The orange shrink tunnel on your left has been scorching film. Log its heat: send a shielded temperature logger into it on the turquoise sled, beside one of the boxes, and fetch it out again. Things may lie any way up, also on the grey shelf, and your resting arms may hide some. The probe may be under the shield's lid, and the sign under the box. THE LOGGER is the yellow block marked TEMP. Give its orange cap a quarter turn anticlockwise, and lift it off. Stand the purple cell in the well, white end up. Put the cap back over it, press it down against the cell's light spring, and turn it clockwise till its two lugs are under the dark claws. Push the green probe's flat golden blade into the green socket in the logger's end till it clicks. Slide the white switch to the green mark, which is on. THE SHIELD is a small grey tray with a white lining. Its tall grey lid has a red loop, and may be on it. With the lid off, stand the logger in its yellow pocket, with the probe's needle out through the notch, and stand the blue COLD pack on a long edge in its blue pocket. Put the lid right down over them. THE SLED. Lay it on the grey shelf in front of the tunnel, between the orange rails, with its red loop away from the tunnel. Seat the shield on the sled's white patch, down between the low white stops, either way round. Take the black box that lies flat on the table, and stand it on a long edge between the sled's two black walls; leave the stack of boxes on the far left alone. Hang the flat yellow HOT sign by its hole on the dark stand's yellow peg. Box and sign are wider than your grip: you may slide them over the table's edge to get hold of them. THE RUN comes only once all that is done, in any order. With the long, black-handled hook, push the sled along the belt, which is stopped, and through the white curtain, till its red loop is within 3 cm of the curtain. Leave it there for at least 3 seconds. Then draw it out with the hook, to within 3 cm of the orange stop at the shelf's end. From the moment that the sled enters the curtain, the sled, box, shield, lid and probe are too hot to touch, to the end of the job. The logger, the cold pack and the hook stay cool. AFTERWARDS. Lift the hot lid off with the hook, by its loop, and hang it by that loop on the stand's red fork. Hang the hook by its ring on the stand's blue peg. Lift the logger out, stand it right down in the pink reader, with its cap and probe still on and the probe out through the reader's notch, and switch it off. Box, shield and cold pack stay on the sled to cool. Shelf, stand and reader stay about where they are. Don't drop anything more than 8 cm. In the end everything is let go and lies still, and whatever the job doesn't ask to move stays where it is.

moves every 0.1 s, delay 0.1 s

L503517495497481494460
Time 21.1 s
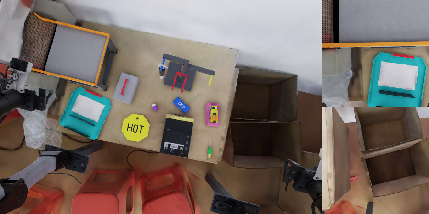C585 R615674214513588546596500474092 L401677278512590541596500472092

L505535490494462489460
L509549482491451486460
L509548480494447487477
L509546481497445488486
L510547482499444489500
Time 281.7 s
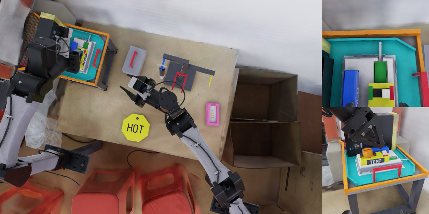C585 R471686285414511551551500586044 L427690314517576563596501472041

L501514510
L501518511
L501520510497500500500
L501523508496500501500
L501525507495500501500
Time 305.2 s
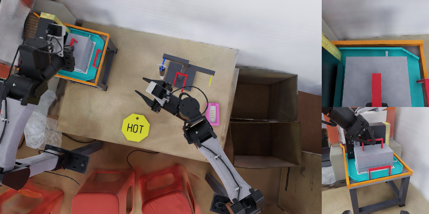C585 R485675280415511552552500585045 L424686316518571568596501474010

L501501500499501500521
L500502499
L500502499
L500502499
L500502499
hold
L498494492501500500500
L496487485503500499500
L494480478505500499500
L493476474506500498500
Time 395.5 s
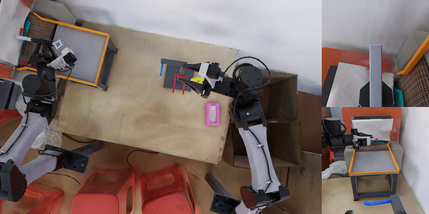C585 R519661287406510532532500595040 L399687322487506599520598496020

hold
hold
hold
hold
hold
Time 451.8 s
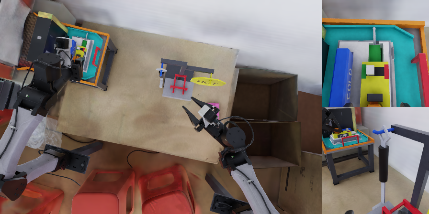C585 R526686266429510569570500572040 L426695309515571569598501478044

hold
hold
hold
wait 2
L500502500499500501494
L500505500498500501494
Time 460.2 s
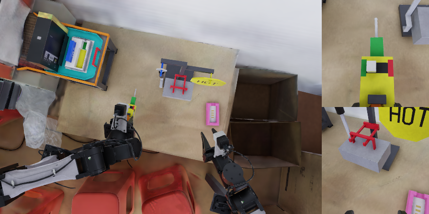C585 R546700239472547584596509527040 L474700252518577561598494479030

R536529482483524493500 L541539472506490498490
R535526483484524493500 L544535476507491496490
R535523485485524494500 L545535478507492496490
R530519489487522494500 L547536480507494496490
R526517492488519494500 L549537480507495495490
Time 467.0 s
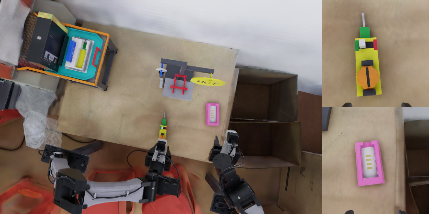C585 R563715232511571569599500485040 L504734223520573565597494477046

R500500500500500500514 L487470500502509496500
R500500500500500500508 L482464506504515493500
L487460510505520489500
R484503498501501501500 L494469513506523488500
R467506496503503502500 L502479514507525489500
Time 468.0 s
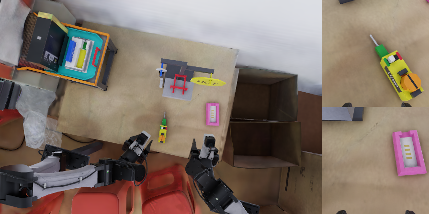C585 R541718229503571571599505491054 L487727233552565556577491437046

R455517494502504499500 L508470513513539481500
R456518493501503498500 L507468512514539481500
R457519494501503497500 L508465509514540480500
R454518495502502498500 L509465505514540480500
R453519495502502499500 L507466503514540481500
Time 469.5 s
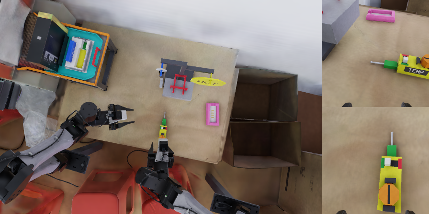C585 R501730225495569572599512496054 L474723255593537506508497400046

R512518496500502492500 L510484500504505494500
R510512496499501494500 L506491499503503497500
R506506497500501497500 L503498498
R504502499
R503502499
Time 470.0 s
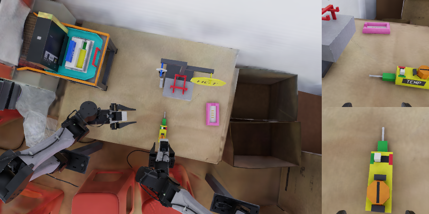C585 R503734225500569573600506494054 L477718255595532503503501400046

R502501499
hold
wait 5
R501505505499501499500
R500509511498502498500
R500514516498503497500
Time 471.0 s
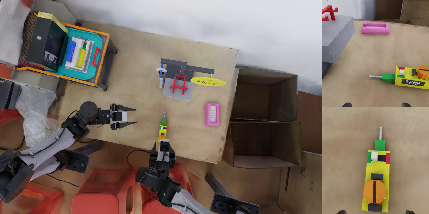C585 R504735225501569572600505494054 L477718254595532502502501400046

R498513518498504498500
R498506518499504500500
R498501518500503501500
R498501516500503502500
R498502516500503501500
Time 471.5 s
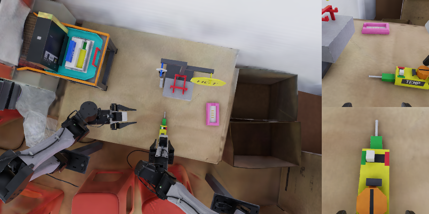C585 R505741228506571570600500491054 L477718254595532502502501400046

R498502516500503501500
R497500514
R497499514501502502500
R497500514500502502500
R497500515500503502500
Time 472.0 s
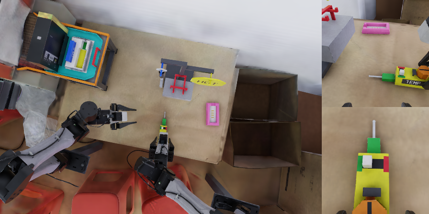C585 R505744230509571570599499489054 L477718254595532503502501400046

R497499513
R497497511
R497496509
R497496509
R497496509
R497496508
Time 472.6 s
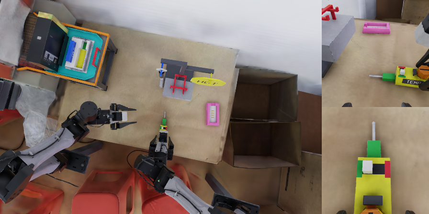C585 R505745232510571570599499488054 L477719255595532503503501400046

R498497507
R499499504
hold
hold
hold
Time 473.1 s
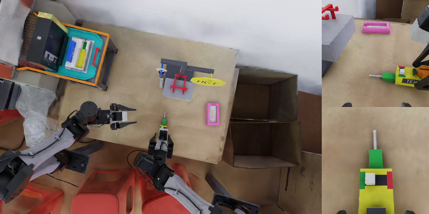C585 R505743234510571570599500486054 L477719255595532503503501400046

hold
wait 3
R499500499500499500460
R499500499500499500460
R500500499500499500465
R500500499500499500472
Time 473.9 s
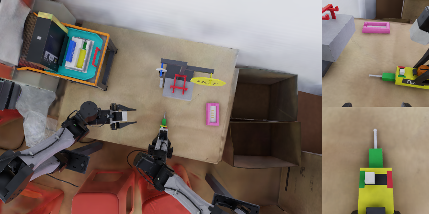C585 R504744234510571570599500486030 L477719255595532503503501400046

R500500499500499500472
R500500499500500500472
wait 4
R499485497501498500490
R497469494502496501490
R511465494503495502490
R527461497504495503490
R532464499505495503490
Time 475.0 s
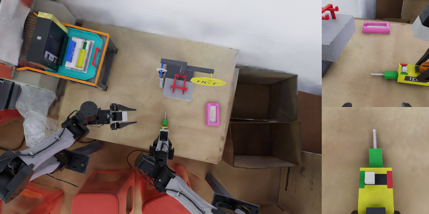C585 R507742231509572568599498489030 L477719255595532503503501400046

R532469506507496504490
R532474510508496505490
R535478509509495505490
R520477510509496506490
R518474513510496507490
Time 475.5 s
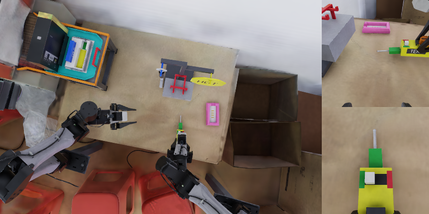C585 R526738229508573568600496493030 L477719255595532503503501400046

R519474515511495507490
R530475514510495506490
R533474520511495506490
R528473526512494506490
R525474529513494506490
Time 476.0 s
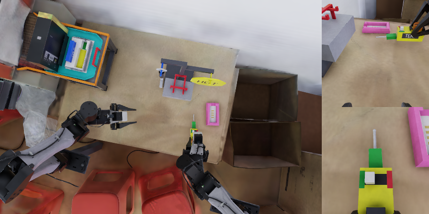C585 R541737231506571570600497495030 L477719255595532503503501400046

R521474534513494506490
R518473539513494506490
R514472540514494506490
R512471543515494505490
R511473545514495504490
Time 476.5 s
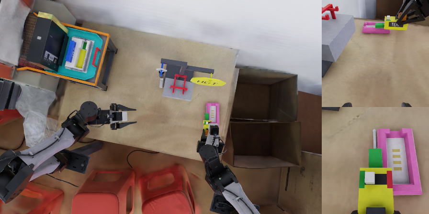C585 R554736240504569572600498496030 L477719255595532503503501400046

R511475545514495504490
R503476538513496504490
R500474537514497504490
R498474537515498505490
R502477537515499505490
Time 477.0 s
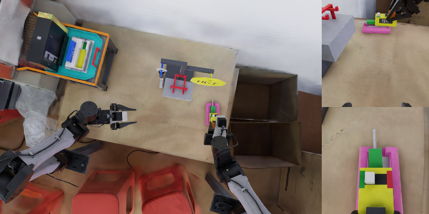C585 R561737248503568573600498498030 L477719255595532503503501400046

R502477534514500504490
R498478528513499504490
R495480523511499503490
R495484519510499503490
R495487517509499502490
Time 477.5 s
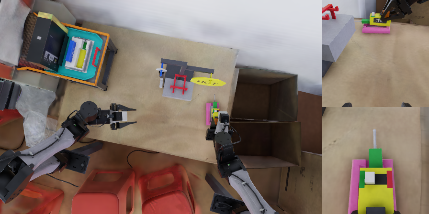C585 R564738252503566575600500497030 L477719255595532503503501400046

R496490516508499502490
R496493513507499502490
R497494512506499502490
R497494510505499501490
R498494509505499501490
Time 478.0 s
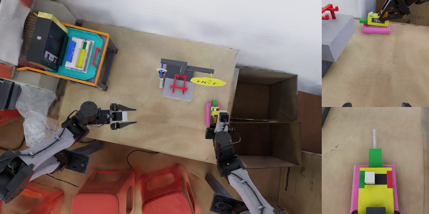C585 R563738254502564577600500497030 L477719255595532503503501400046

R498494508504499501490
R498494508504499501490
R498494508504499501490
R498494508504499501490
R498494506504500501490
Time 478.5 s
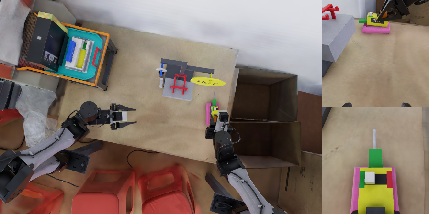C585 R563738254502563577600500497030 L477719255595532503503501400046

R498493505503500501490
R498492505503500501490
R499492505503500501490
R499492505503500501490
R499492504503500501490
R499492504503500501490
R499493504
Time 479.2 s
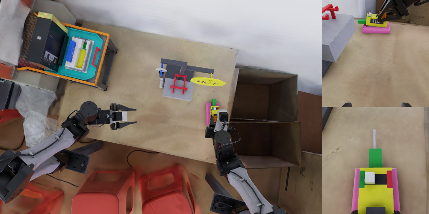C585 R563738255501563578600501498030 L477719255595532503503501400046

R499494503
R500495502
R500496502
R500497501
R500497501
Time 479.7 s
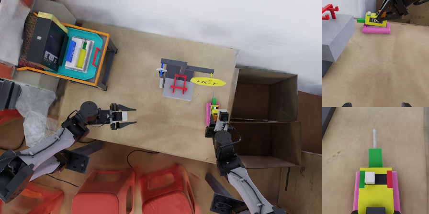C585 R563737256501561579600501498030 L477719255595532503503501400046

R500498500
R500498500
R500498500
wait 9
R501501500
R502501500500501500490
R502501500
hold
hold
hold
hold
R501501501
R501504500
R501508500
R501511499498501500490
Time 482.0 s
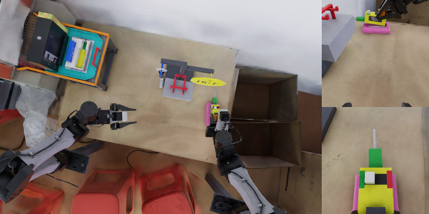C585 R563736256501560580600502497030 L477719255595532503503501400046

R501513497
R501514495496501499490
R501514493496500499490
R501515491496500499490
R500515490496500499490
R500515490496500499490
R500515490496500499490
R500515491496500499490
R500514491496500499490
R500514491496500499490
R501513492496500499490
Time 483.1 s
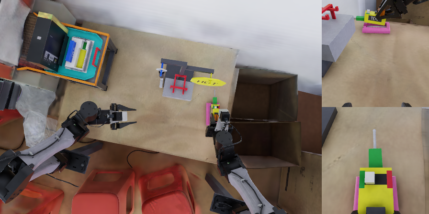C585 R563736256501560580600502497030 L477719255595532503503501400046

R501510495
R501507497
R501506498
R501506498
R501505498
R501505498
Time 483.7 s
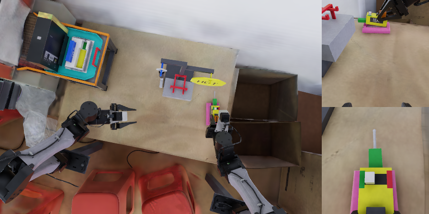C585 R563738255501561579600502497030 L477719255595532503503501400046

R501505498
R501505498
R501505497
R501504497
R501503498
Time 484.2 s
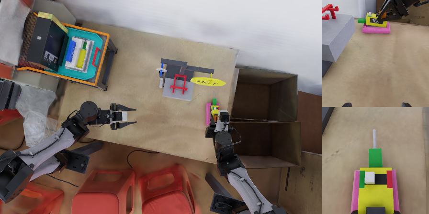C585 R563738255501561579600502497030 L477719255595532503503501400046

R502503498
R502502498
R502502498
R501502498
R501502498
R501502498
R501502498
R501502498
R501502498
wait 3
R501503499498500500490
R501505497495500500490
R501506497495500500490
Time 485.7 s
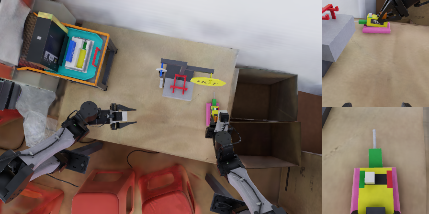C585 R563739254501562578600502497030 L477719255595532503503501400046

R500507497493499500490
R499506499493499500490
R498503501494499501490
R498503502494499501490
R498502503495498502490
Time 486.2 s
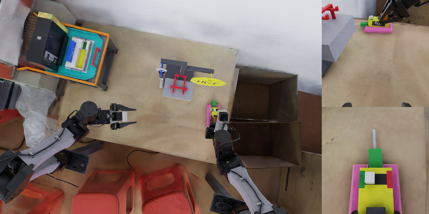C585 R564741253502567574600500497030 L477719255595532503503501400046

R498501504495498502490
R498501506496499503490
R498501507497499503490
R498501507498499503490
R498501507499499503490
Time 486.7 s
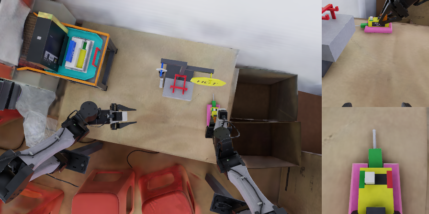C585 R563741254503570571600499497030 L477719255595532503503501400046

R498501506499499503490
R498501506499499503490
R498501506499499503490
R498501506500499503490
R498500505500499503490
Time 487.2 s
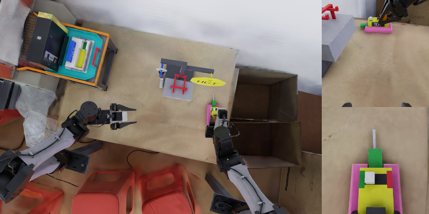C585 R563741254503571570600498497030 L477719255595532503503501400046

R498500505500499503490
R498500505500499503490
R498501505500499503490
R498500505500499503490
R498500505500499503490
R498500505
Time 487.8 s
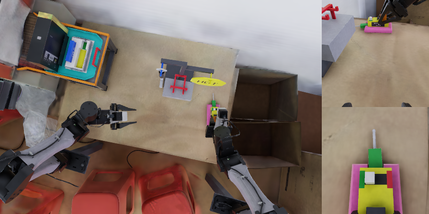C585 R564741254502571570600499498030 L477719255595532503503501400046

R498500505
R498500505
R498500505
R498500505501499502518
R498500504501499502518
R498500504501499502516
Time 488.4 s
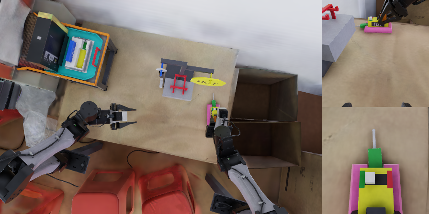C585 R564742254502572569600499497038 L477719255595532503503501400046

R495494505502499503500
R494492506503499503500
R494492506503499502500
R496493505503499502500
R497494503
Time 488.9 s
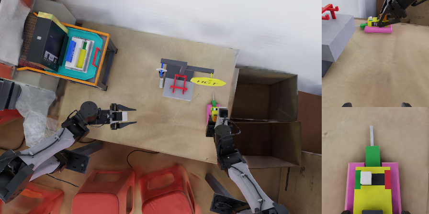C585 R564743254502572569600500497046 L477719255595532503503501400046

R498488498500500500500
R499481492498500499500
R499472490
R500466489
R499469487496498499500
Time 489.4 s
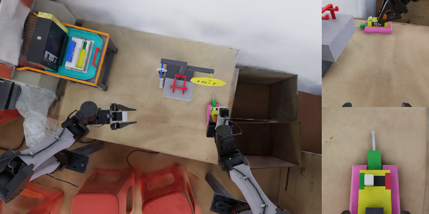C585 R564738254501572569600500498046 L477719255595532503503501400046

R498476483493497499500
R504473503493499499500
R510467524494502500500
R509481523496502500500
R509508508494501498500
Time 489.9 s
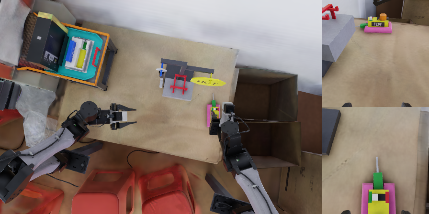C585 R564721260500570571600503498046 L477719255595532503503501400046

R506537487490499497500
R503542485490498497500
R503541485491499497500
R503537488493499497500
R503527491495499498500
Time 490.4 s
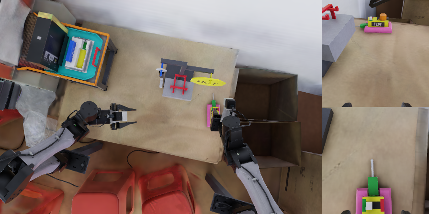C585 R565727261501575566600502497046 L477719255595532503503501400046

R503519493497499498500
R502512495
R502511496
R503511495
R503512494498499498500
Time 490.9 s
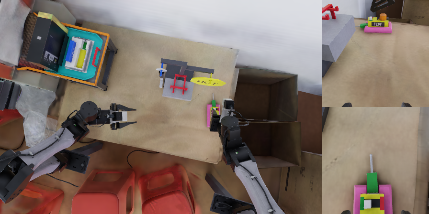C585 R565730260501576566600502497046 L477719255595532503503501400046

R502511495497500498500
R502508497
R501503499
hold
hold
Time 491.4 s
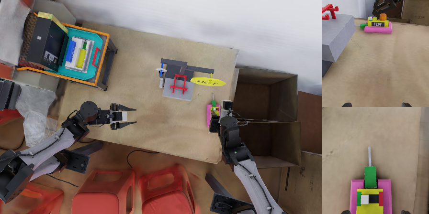C585 R565733259501577564600500498046 L477719255595532503503501400046

hold
R500501505501500500500
R500503509502499500500
R499503510
R500503511
R500502511
R500502512503500501500
R499500511503500501500
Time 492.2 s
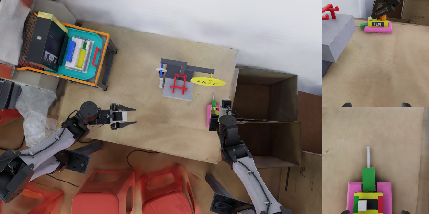C585 R566736260502578563600499498046 L477719255595532503503501400046

R499500510
R500500510502500501500
R500501510
R500500509
R500498508
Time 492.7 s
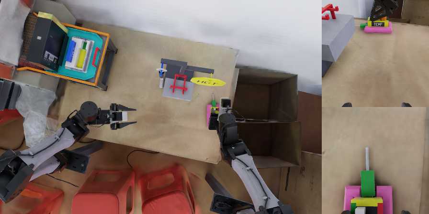C585 R566738261502577563600499498046 L477719255595532503503501400046

R500498508
R500497507
R500495507
R500494507
R500494507
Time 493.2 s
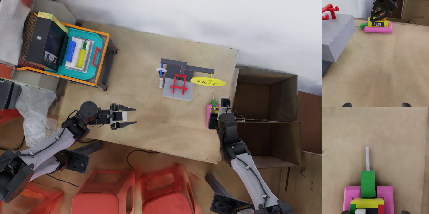C585 R566739262501578563600500498046 L477719255595532503503501400046

R500495506
R499497504
R499499502
hold
hold
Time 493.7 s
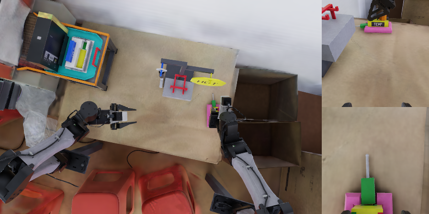C585 R566738263501577564600500498046 L477719255595532503503501400046

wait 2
R499500499500500500495
R499500499500500500495
R499500499500500500492
R499500499500500500492
R499500499500500500492
R499500499500500500492
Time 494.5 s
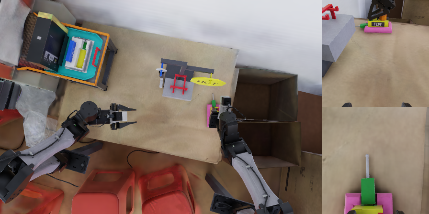C585 R566738263501577564600500498035 L477719255595532503503501400046

R500500499500500500492
R500500499499500500492
R500500500499501500492
R500500500500500500492
R500500500500500500492
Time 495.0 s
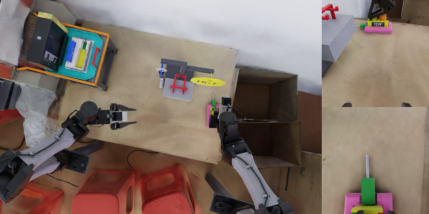C585 R566738263501577564600500498020 L477719255595532503503501400046

R501500500500501500492
R500500499500500500494
hold
hold
hold
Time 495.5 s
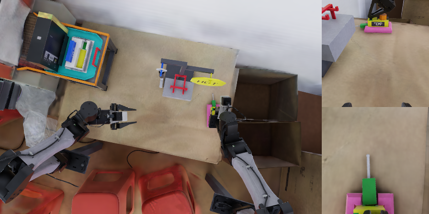C585 R566738263500577564600501498010 L477719255595532503503501400046

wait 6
R501501499499501500521
R501501499499501500521
R501501499499501499511
hold
hold
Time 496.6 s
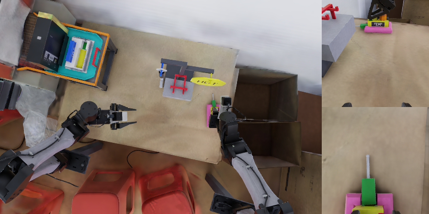C585 R566738263501576564600500498030 L477719255595532503503501400046

hold
R501492487497501500513
R502484474496501499513
R501474463496501499507
R500467456
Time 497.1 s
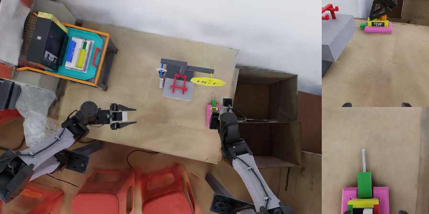C585 R567736260503578563600499496042 L477719255595532503503501400046

R497466456500499500500
R497470457501498501500
R498483469
R499494480
R499504489497499499500
